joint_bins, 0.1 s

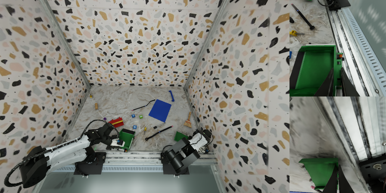R joints -59 62 28 -54 -2 58, 79 -425 23, 6 -3 -100, -89 46 -7, 3. L joints -45 54 19 -29 38 51, 64 95 57, -18 -69 -70, -97 25 0, 18. Camera -133 -52 872, 64 -3 -76, 0 -100 4

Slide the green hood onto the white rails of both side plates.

128 127 130 125 128 128 0 128 128 128 128 128 128 0
